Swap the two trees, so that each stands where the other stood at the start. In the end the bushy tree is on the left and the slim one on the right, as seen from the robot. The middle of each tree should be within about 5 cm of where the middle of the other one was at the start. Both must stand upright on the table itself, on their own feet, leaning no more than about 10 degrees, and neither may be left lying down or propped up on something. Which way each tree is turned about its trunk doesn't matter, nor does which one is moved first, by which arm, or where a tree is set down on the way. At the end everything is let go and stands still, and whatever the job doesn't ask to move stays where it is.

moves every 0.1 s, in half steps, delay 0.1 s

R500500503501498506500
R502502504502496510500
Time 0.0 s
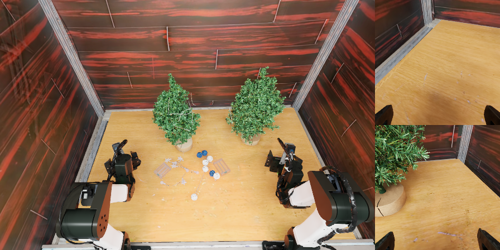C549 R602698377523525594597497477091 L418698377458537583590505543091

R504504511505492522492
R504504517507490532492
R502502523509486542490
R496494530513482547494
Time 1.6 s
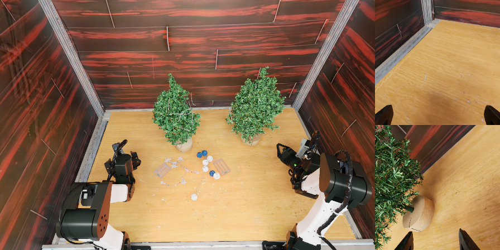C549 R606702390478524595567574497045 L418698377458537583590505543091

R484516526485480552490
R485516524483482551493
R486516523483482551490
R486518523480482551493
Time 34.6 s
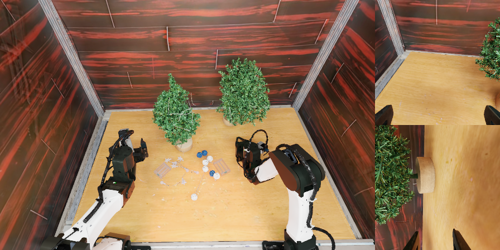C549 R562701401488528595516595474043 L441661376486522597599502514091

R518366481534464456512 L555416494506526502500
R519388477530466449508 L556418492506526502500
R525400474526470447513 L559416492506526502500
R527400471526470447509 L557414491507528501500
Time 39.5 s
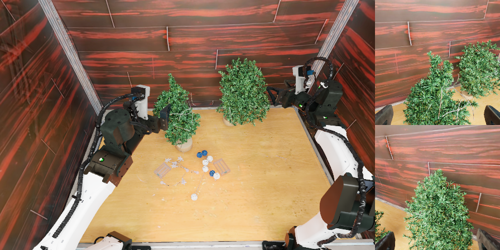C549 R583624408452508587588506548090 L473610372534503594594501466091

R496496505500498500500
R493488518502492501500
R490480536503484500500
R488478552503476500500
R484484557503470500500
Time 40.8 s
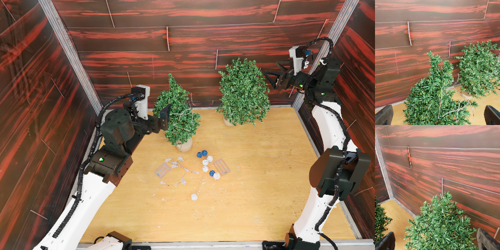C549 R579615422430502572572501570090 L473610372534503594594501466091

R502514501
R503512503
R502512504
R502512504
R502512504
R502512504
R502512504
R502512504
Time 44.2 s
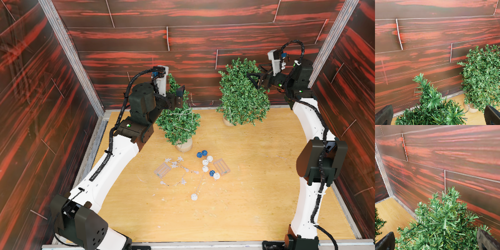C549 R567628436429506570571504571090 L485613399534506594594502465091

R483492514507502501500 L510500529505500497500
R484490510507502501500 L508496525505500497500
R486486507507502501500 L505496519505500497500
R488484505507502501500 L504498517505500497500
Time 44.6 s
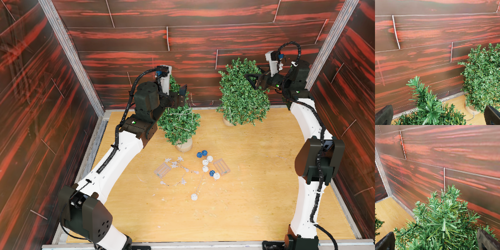C549 R566629437429505571571504571090 L486615403535506594594501465091

R489482504507502501500 L503502515505500497500
R489484504506502499500 L504504517
R489486504 L504508517
R489486504 L501506514
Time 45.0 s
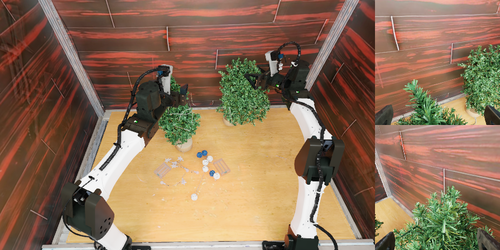C549 R566628437430505571571504570090 L487616405535504594594501465091

R489486504 L499504510
R489486504 L499502507
R487488503 L498500506
R487490503 L498502506
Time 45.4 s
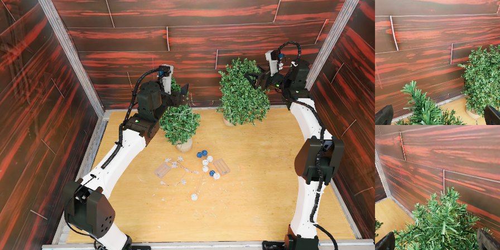C549 R566628438430505571571503570090 L487616405535504594594501465091

R489490504 L498502506
R489490504 L498502506
R490490502 L499502504
R490490502 L498502506
R490488502 L498504506
R490488502 L498504506
R490488502 L498504506
R490490502 L498504506
R490488502 L498504506
R490490502 L499506504
R493490502 L498506506
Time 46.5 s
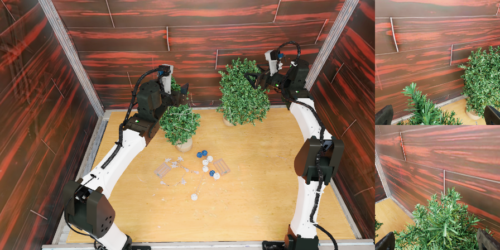C549 R566628438430504571571503570090 L487615405535503594594501465091

R493492502 L498508506
R493492502 L498508506
R493492502 L499508504
R493492502 L498508506
R493492502 L498508506
R493492502 L499508504
R493494502 L499506504
R496498502 L499508504
L497508503
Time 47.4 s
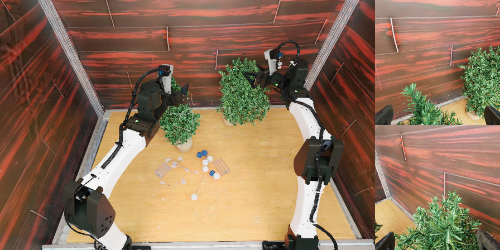C549 R565627438430504571571502570090 L487615405535503594594501465091

L497506503
L499508504
L499506504
L492508506
L485506508
L482506509
R500498500502500501460 L484508510500498500460
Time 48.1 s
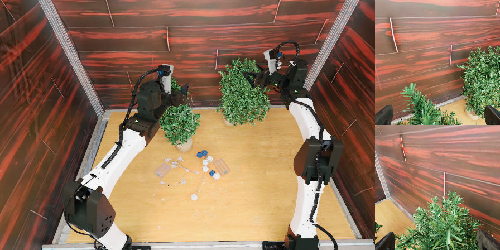C549 R565627438430504571571502570080 L487615405535503594594501465082

R500498500502500501460 L488508508500498500460
R500500500500500500460 L492508506500498500460
R501502498500500500460 L492508506500498500460
R501502498500498500460 L492508506500498500460
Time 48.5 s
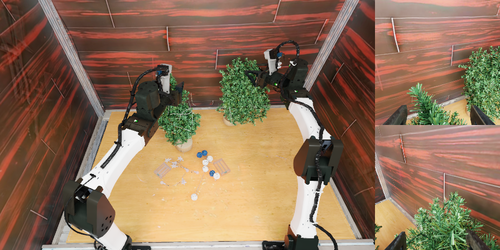C549 R565626438430503571572502570065 L486615406535503594594501465062

R501502498500498500460 L492508506500498500460
L492508506
L492508506
L492508506
L493506505
L493508505
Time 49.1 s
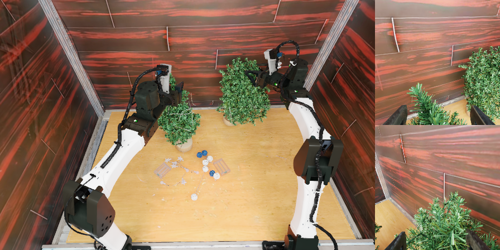C549 R565626438430503571572502570065 L486615406536503593593501464062

L495508503
L495508503
L495508503
L495508503
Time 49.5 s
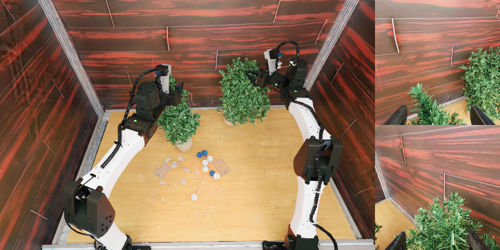C549 R565626438430503571571502570065 L486615406536502593593501464062

L495508503
L495508503
L497508503
L497508503
L496508502
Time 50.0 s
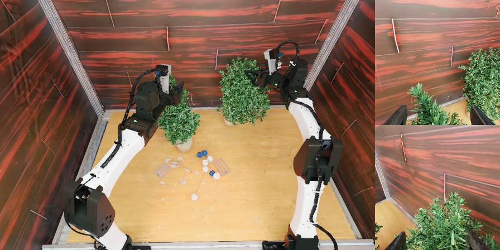C549 R565626438430503571571502570065 L486615406536501593593500464062

L496506502
R500484500 L496508502
R500468500503500500490 L497508503
R500450500506502499490 L497508503
R499434494508502499490 L497508503
R508410475510508501490 L497494503
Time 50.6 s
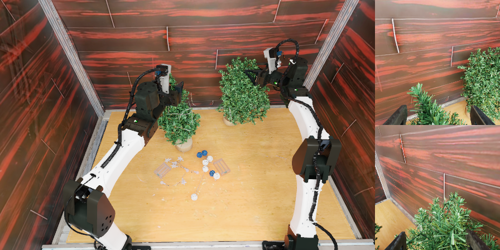C549 R565626440429504571571503570065 L486615406536501593593500464062

R516388459511512499490 L497482503
R521374447514516499490 L496472502500498500490
R530364421517524498490 L497446500
R526368422521520500490 L495448496
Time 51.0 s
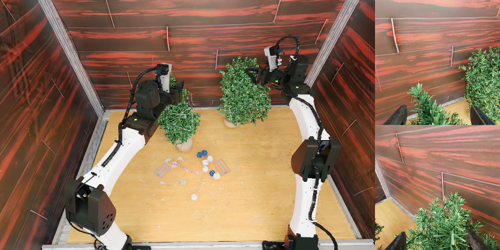C549 R566625439432508573574507567065 L486615407536503593593500464062

R521374431524516499490 L495450493
R526374428528518497490 L496424486511500496490
R530396426525522498490 L496406486514500496490
R541406407523530498490 L525394489514502496490
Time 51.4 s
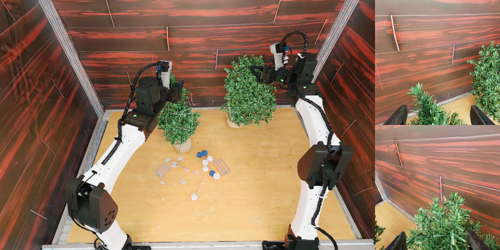C549 R569620431438510578578507562065 L486614409535508593594501465062

R546392395528534497490 L551388488516506493490
R536382413534526497490 L547400482516506493490
R534376419537526497490 L555410475515508492490
R535386420537528497490 L563426477512508492490
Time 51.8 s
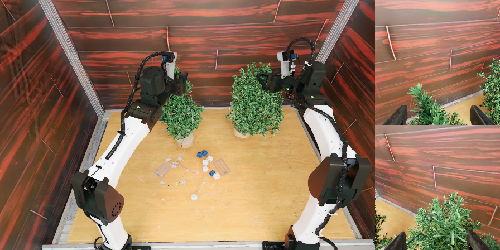C549 R574618421448511584585506552065 L493608410537507593593502463062

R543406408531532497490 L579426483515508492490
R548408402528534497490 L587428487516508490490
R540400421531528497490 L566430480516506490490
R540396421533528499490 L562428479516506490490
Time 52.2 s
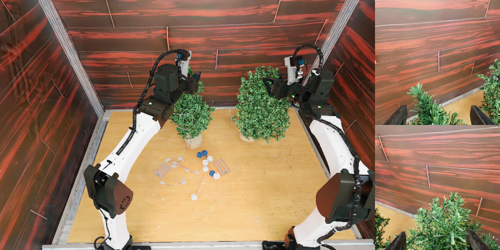C549 R579618410459512590591505541065 L507609412542508590591502458062

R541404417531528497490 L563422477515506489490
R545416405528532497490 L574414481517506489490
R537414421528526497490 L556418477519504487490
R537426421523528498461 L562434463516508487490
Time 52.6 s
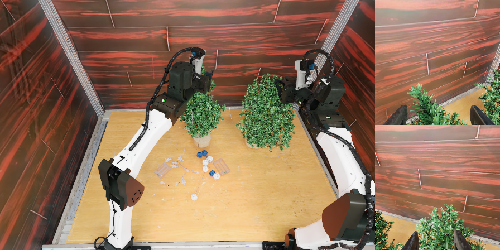C549 R584611400470504595595500530025 L517607413545507589589502455062

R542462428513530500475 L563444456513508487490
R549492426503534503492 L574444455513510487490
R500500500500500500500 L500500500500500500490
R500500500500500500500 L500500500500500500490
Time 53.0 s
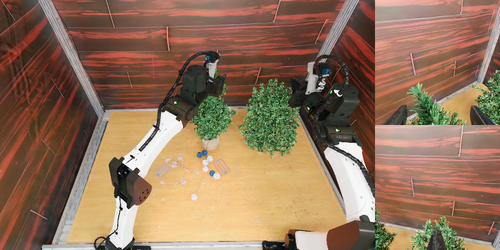C549 R588607392479499598598498521000 L528612410549510587587503450062

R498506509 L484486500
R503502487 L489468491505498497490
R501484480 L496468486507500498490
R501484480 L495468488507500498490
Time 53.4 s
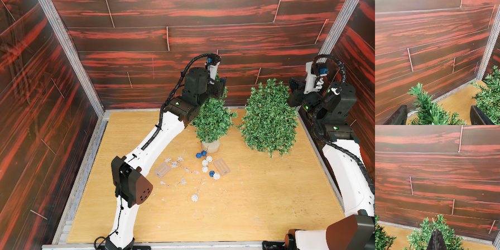C549 R588610395478502597597499522000 L527614411548511587587502451062

R501484480 L496468486507500498490
R505486473503496500540 L496468486507500498490
R510486466503488500540 L495468488507500498490
R519488456503480500540 L495468488507500498490
R517490449502474501540 L496468486507500498490
R511494444502468501540 L496468486507500498490
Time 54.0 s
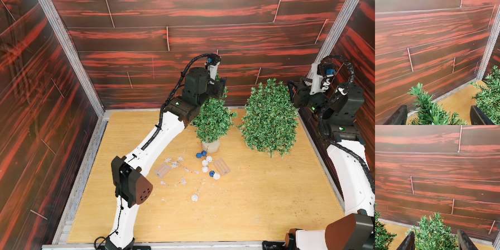C549 R593610393473502596596499527066 L527614411548511587587502451062

R503496443502464501524 L495468488507500498490
R499502442500462500508 L495468488507500498490
R497504445500462500500 L496468486507500498490
R489502454502470501500 L496468486507500498490
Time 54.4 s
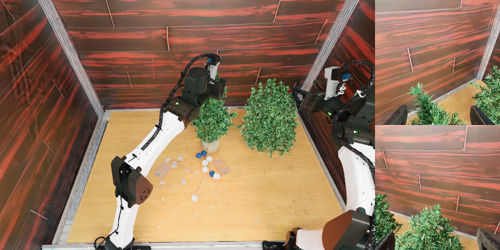C549 R598611387459502591591500541090 L527614411548511587587502451062

R487506460502472501500 L496468486507500498490
R490508465500476500500 L495468488507500498490
R496508468500478500500 L495468488507500498490
R500508472500484500500 L495468488507500498490
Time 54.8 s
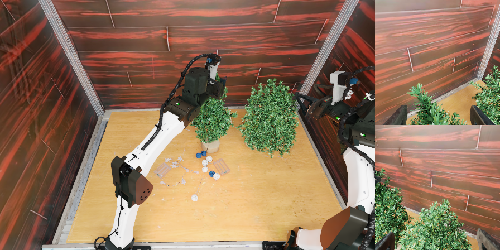C549 R598612383449501586586500551090 L527614411548511587587502451062

R499512476500484500500 L495468488507500498490
R500514479499486502500 L495470488507500498490
R501514480499486502500 L496470489507500498490
R503514481497488500500 L496470489
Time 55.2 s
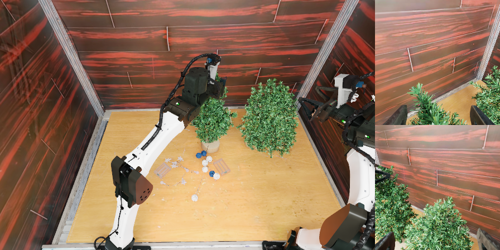C549 R599614380443501582582500557090 L527614411548511587587502451062

R500510484497490500500 L496470489
R497506487497494500500 L496470489
R495502491 L496470489
R495502491 L496470489
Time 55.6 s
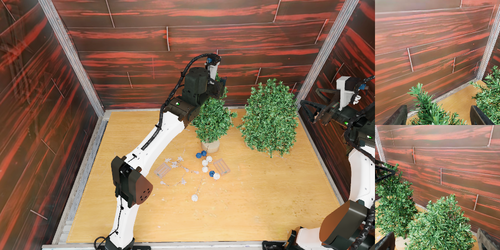C549 R599615379439501580580501561090 L527614411548511587587503451062

R496500492 L496470489
R498500493 L496472489
R498500493 L496472489
R498500493 L496474489502500494490
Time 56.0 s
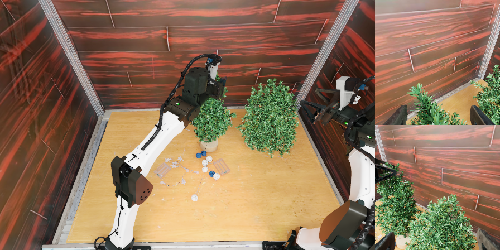C549 R599615379439501579579500561090 L527614412548511587587505452062

R498500493 L497472487502500494490
R498500493 L499472489501500493490
R498500493 L499472489501500493490
R498500493 L496474489501500493490
